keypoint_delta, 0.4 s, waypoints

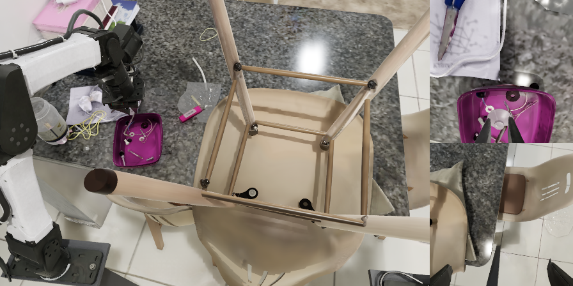R 471 392 320, 3 87 50, 100 1 -9, 92. L -260 635 517, -3 99 11, 99 1 11, 15. Camera 707, -4 84 54, 100 5 0

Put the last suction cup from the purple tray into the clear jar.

R500500500500500500500500500 L520507494496501475506500496
